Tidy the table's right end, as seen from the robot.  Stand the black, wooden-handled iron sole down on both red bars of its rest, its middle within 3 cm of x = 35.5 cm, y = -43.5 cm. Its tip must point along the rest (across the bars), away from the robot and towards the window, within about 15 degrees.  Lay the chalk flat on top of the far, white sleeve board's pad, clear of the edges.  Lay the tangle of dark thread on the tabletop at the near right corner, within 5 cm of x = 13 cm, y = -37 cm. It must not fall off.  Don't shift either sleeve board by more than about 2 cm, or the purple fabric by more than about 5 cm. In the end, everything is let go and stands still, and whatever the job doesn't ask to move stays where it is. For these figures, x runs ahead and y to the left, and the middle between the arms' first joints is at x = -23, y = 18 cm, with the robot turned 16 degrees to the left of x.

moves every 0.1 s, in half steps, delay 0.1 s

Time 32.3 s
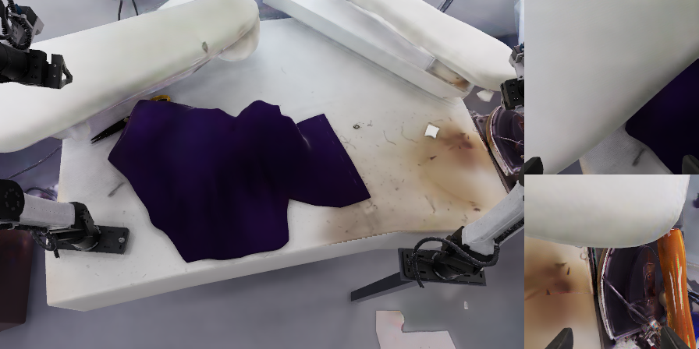C565 R665681385532590530594467500059 L386649376503588548599502490094

R353544473494536530500
R369542465493536529500
R373542463491538527495
R374544462491540527495
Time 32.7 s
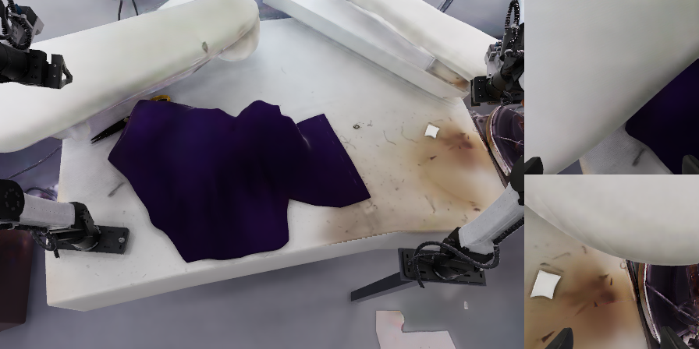C565 R649685390533589532594473480055 L386649376503588548599502490094

R380544459490536526500
R377550456487538526500
R378556455484538523500
R385560453481536523500
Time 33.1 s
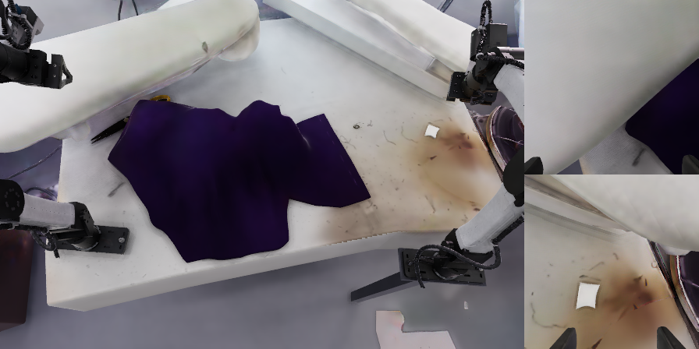C565 R635685393533587536591481462054 L386649376503588548599502490094

R385572453480538522494
R388578453475540521494
R395574451475538518500
R394566453478538518500
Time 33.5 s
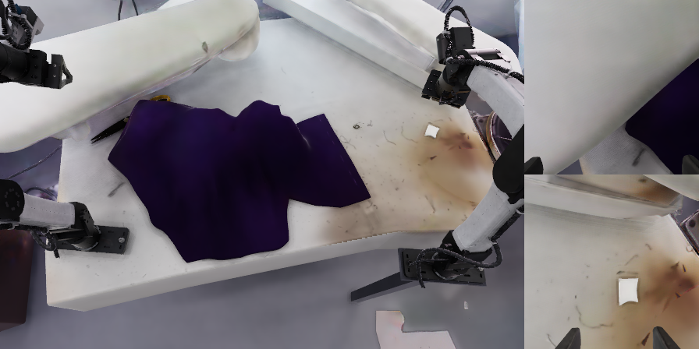C565 R623691395533588534585488448049 L386649376503588548599502490094

R395556454479540516500
R402550452479538513500
R401556448475538512494
R402562438471540511494
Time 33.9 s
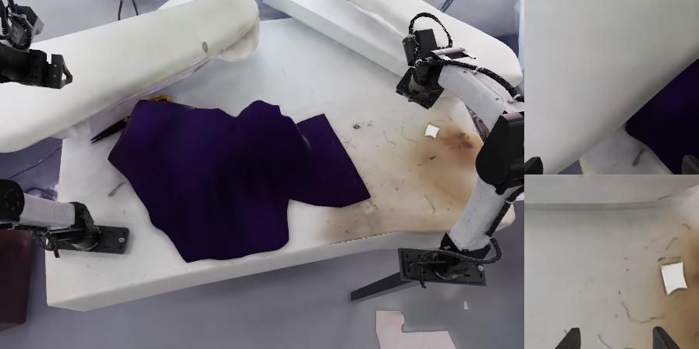C565 R610695401533587537575500434046 L386649376503588548599502490094

R411562434469538510500
R413566427468536508500
R415570424465536505500
R418570424465534503500
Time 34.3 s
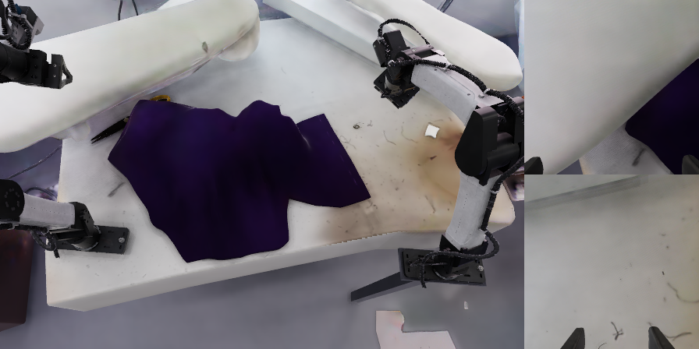C565 R595700405532587537561512422043 L386649376503588548599502490094

R426578420462528500500
R445578413459520497500
R460574411459516494500
R470566412457512493500
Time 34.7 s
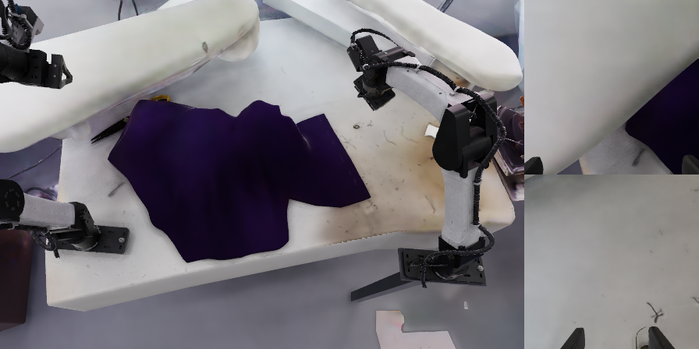C565 R586706407531588536553515416043 L386649376503588548599502490094

R473558412459508492500
R478550409459504492500
R484550406457502490500
R487550408457500490500
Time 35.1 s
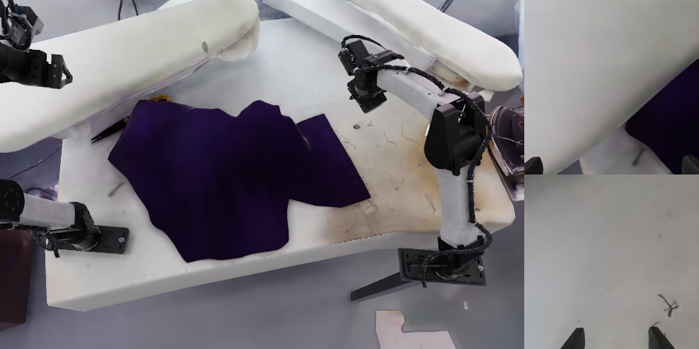C565 R583709407531588536549517414043 L386649376503588548599502490094

R487554411456498489500
R484558411456498489500
R483556413456498489500
R483550413457498490500
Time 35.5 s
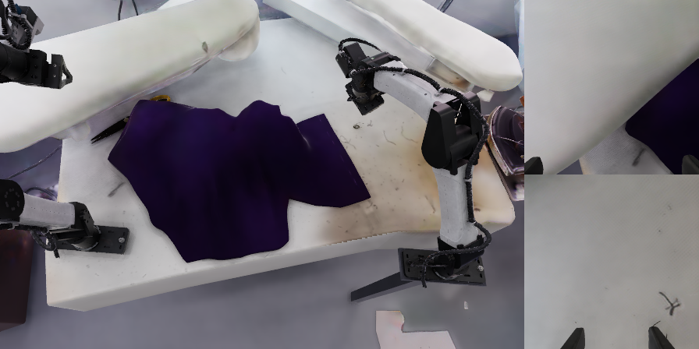C565 R582713407532588534548516414043 L386649376503588548599502490094

R487542414460496490500
R490538414460496490500
R491536413460496490500
R491538413457496490500
R493538411457496490500
R491536413457496490500
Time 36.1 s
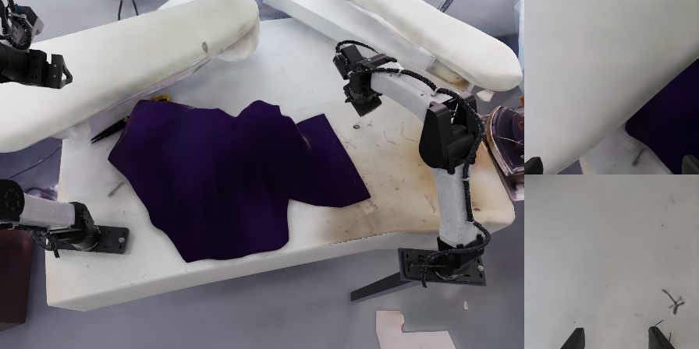C565 R581714407532588534548515414043 L386649376503588548599502490094

R494534415460496490500
R506526421461498491500
R520516429464500491500
R528510438469502490500
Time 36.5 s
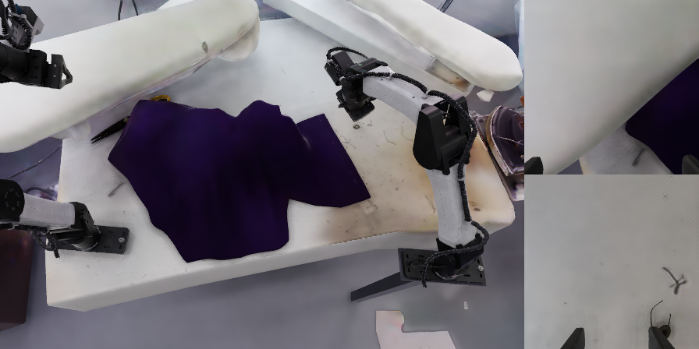C565 R577717402531591529550510414043 L386649376503588548599502490094

R529506445473502488500
R527504454477502489500
R524502462481500491500
R519500471486500492500
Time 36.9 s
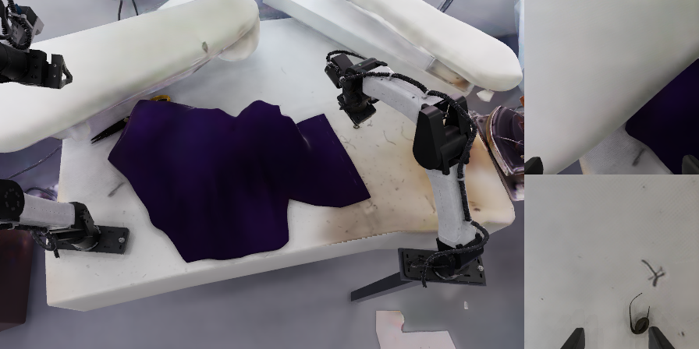C565 R579717398533592522550503413043 L386649376503588548599502490094

R513500477490500493500
R509500484493500496500
R507500493
R504500498
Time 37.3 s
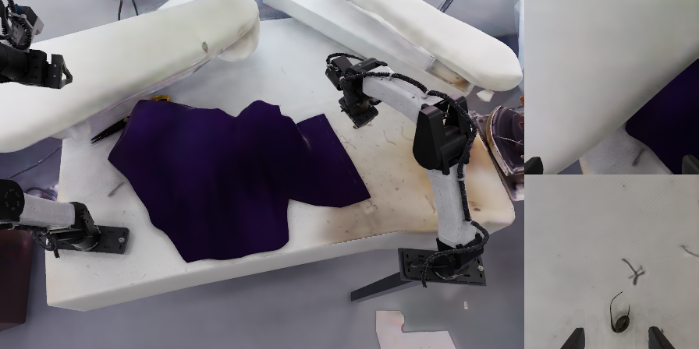C565 R580718396535592518550498413043 L386649376503588548599502490094

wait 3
R499508499501498499500
R497516497
R500524497
R503532497
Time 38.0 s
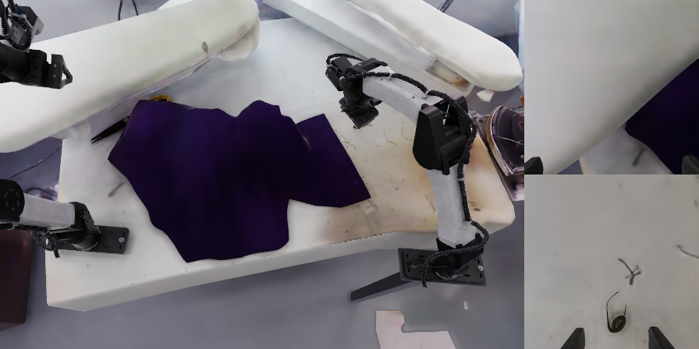C565 R580719395536592517550497413043 L386649376503588548599502490094

R501532501
R500532506
R499526507507498501500
R500530506
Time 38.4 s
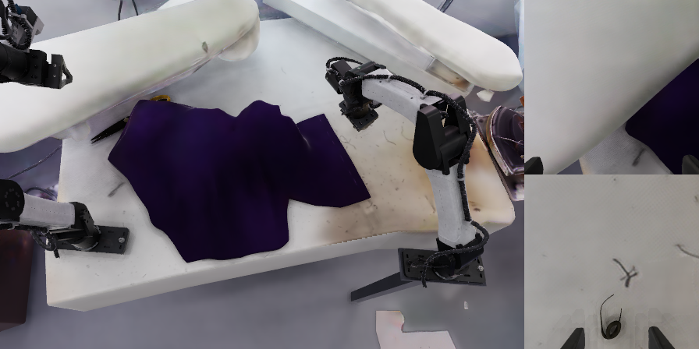C565 R581722395536592517550497413043 L386649376503588548599502490094

R500530506
R496520510506498500500
R497516509
R499514507
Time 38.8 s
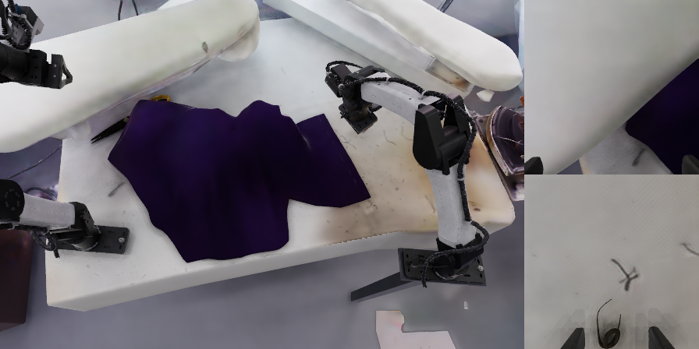C565 R581723395536592518550497413043 L386649376503588548599502490094

R499514507
R499514507
R499514507
R500512506
R501510501
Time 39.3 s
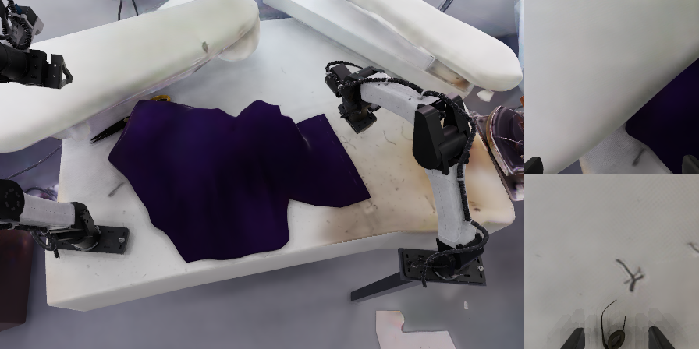C565 R580724395535592519550499413043 L386649376503588548599502490094

R501504501
hold
hold
hold
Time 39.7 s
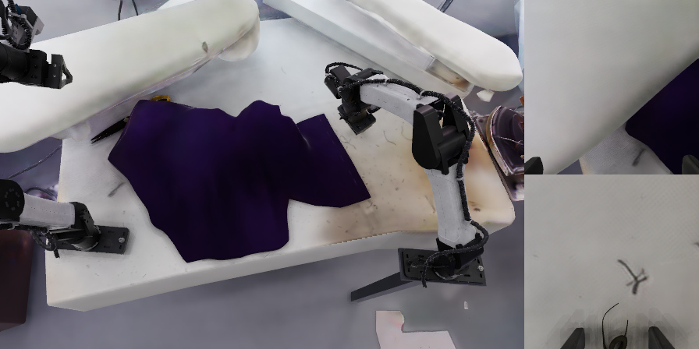C565 R580725396535592519550499413043 L386649376503588548599502490094

hold
hold
hold
hold
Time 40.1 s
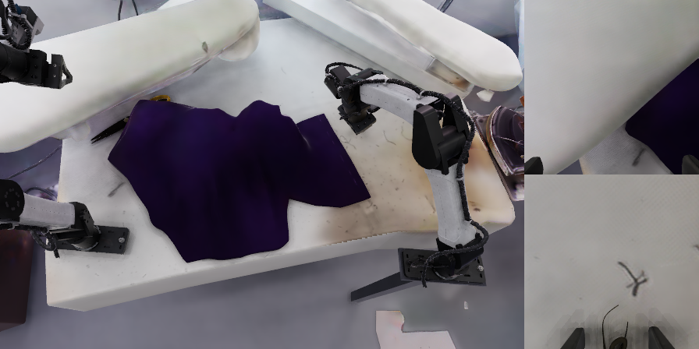C565 R581725396536591520550499414043 L386649376503588548599502490094

R500502500
R501504499
R501504499
R500504500
R500504500500500503467
R500504500500500503467
R501504499499502501484
R501504496499502501495
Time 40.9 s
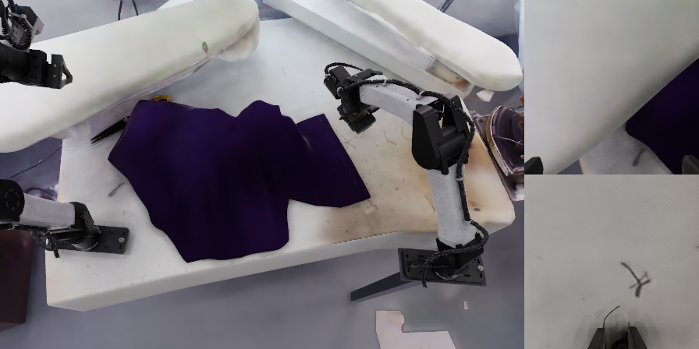C565 R580725396536591521551500414016 L386649376503588548599502490094

R501502496499502501495
R501502496499502501495
R501494496499502501504
R501484496
R501460496
R501436496
R501436496
R497440500
R497448503
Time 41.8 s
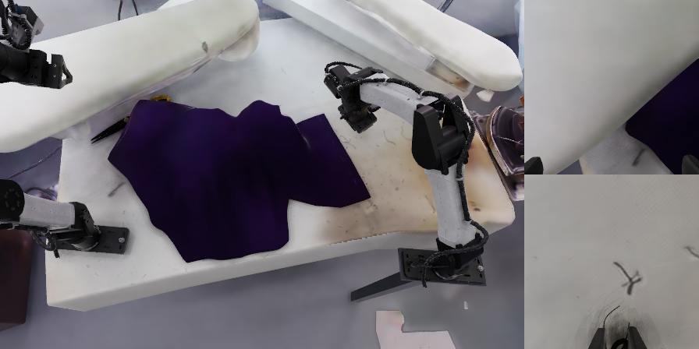C565 R581723395537591518551497414015 L386649376503588548599502490094

R496452504
R495452506504502504500
R493452507506502505500
R493456507506500505500
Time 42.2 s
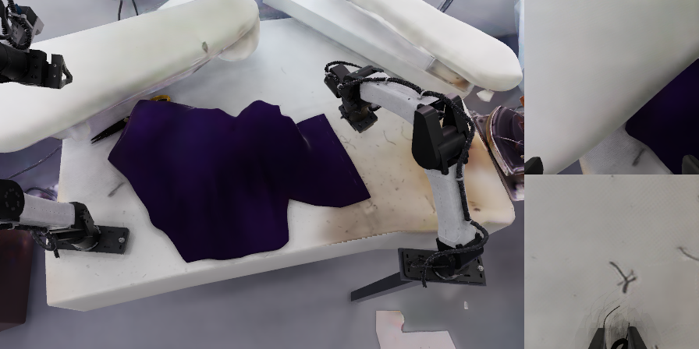C565 R581721395538591518551496414015 L386649376503588548599502490094

R496466504504500504500
R497474503
R496484504
R499496501
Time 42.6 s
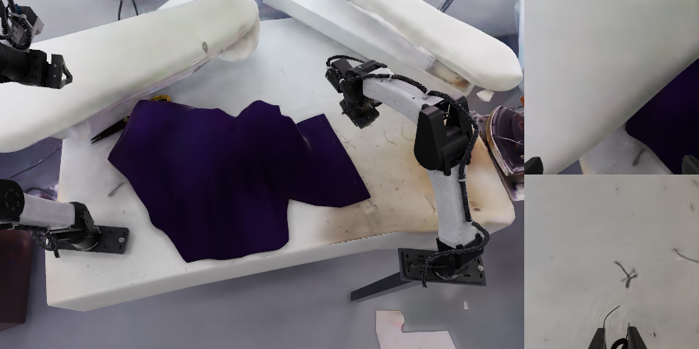C565 R581717396537591520551498414015 L386649376503588548599502490094

hold
hold
hold
hold
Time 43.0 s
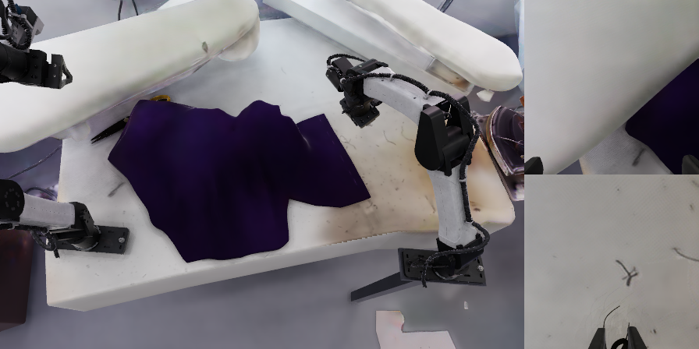C565 R581717395536591519551498414015 L386649376503588548599502490094

R515500490500496500500
R532496478500490500500
R551492460501484501500
R561490461503480503500
R567492469504478504500
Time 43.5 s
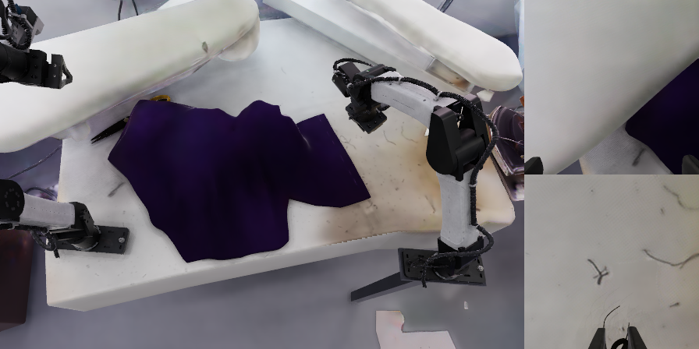C565 R589714386535592519556495417015 L386649376503588548599502490094

R567496475507474504500
R564504472507472504500
R561506470506470503500
R561506472506470503500
